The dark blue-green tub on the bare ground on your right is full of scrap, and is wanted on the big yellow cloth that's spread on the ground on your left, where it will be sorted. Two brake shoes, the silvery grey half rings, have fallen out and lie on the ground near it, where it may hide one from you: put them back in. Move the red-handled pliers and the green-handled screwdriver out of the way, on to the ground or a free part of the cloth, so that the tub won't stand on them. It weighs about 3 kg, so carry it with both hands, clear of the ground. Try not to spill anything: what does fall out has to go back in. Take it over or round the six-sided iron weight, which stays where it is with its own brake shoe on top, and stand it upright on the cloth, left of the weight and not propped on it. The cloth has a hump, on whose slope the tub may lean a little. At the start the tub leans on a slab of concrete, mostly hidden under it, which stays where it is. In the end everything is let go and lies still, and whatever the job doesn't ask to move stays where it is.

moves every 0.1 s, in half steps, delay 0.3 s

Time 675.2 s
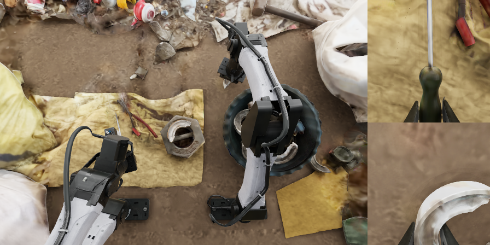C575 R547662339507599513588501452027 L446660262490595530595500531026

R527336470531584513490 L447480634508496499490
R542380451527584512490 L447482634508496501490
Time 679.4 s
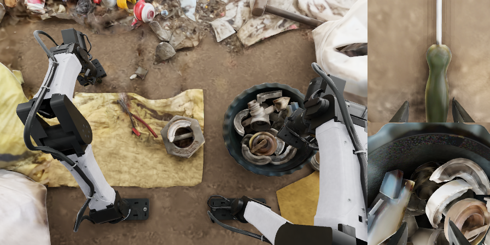C575 R590640275523597500438515423045 L411671337482596521582503557049

R615490441491474511500 L597458400515484507500
R613516445491472511500 L594462401515482507500
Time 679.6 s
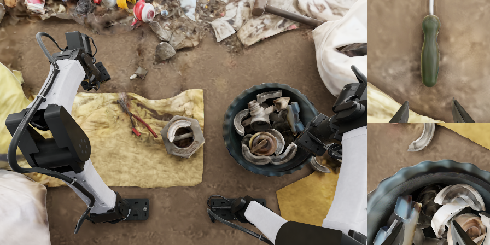C575 R601636268522597499436514425059 L420664330479594527582501557049

R609534449491472511500 L592460403517482509500
R583570465491474509500 L590460405519482510500
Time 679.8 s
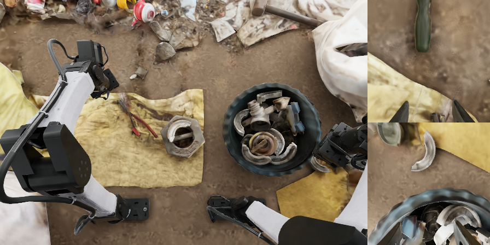C575 R611636261519598496436510424059 L429662320477593528581502559049

R562598483493476507500 L590464407519480508500
R518608497493480509500 L562488435518480505500
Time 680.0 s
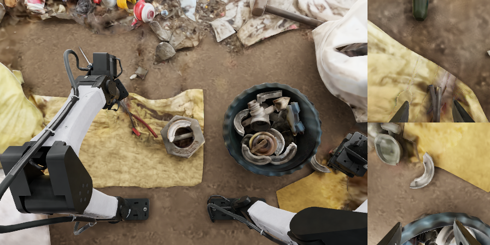C575 R620640255515599492438503422059 L438661311474592529579503561049

R490610499491486511500 L534510459516480505500
R484566503495490508500 L507510483512484503500
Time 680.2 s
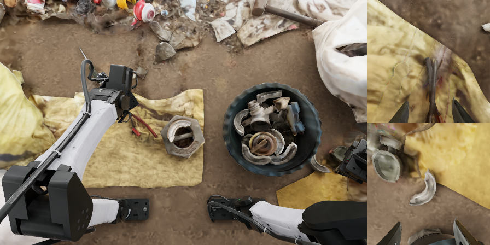C575 R628648253516598492442503419059 L447660303472591532578503562049

R488526503498492506500 L498496494510490503500
R496502506500494502500 L500486502508496501500
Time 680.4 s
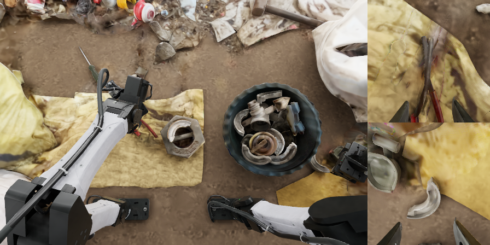C575 R628658253513599491444500417059 L451662298469589533576502565049

R499500508 L502484502506498500500
R499500510 L502484502
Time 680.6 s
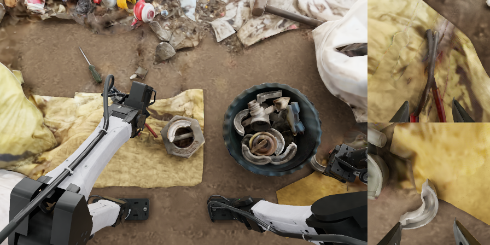C575 R627661252511599489445497417059 L451663297467589533573502568049

R499500508 L502486502
R499500508 L502486502
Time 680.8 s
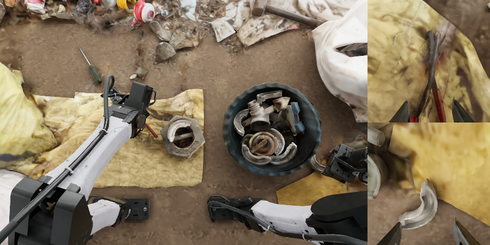C575 R627661252511599489445497416059 L451663297467588533573502568049

R499500508 L502488502
R500500506 L502492500
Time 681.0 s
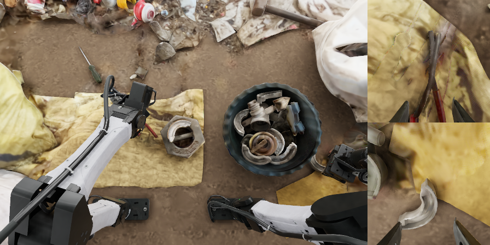C575 R627661252511599489446497416059 L451663297467588533573501569049

R500498506
R502498504
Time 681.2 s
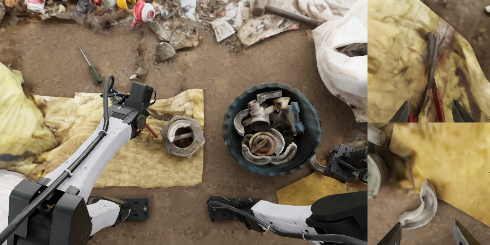C575 R627661252511599489446497416059 L451662298467588535573500569049

R502498504
R502498504
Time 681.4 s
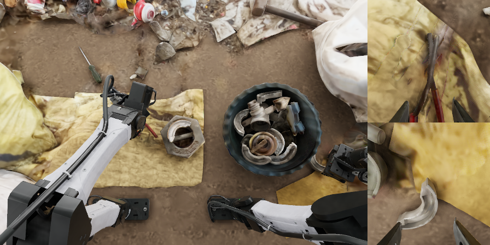C575 R627662252511599489446497416059 L451662298467588535573500569049

R502498504
R502496504
R502496502
R502496502
R502496502
R502496502
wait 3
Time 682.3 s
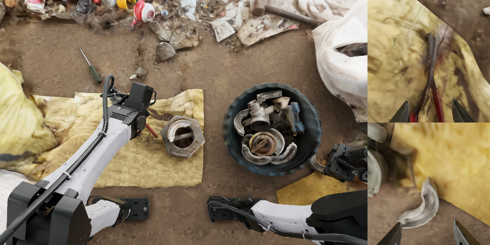C575 R627661253511599490447497415059 L451662297467588535573500569049

hold
R501520492500494500500 L495518512
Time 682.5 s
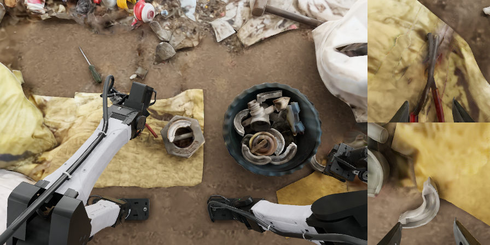C575 R627661253511599490447498415059 L451662297467588535573500569049

R501542486500490500500 L488536523
R500564480498486502500 L480556526
R488580473493486507500 L470578518492502503500
R488572471493492507500 L471576506488502503500
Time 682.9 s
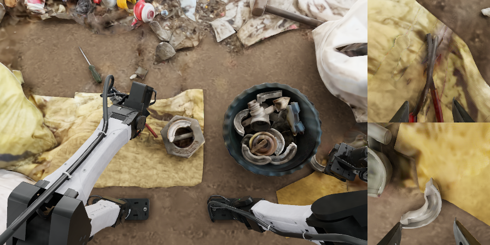C575 R629662254515599492449501414059 L452661300468586539573496569049

R488560473495496510500 L478566500486504503500
R488540477495498508500 L486548497488504501500
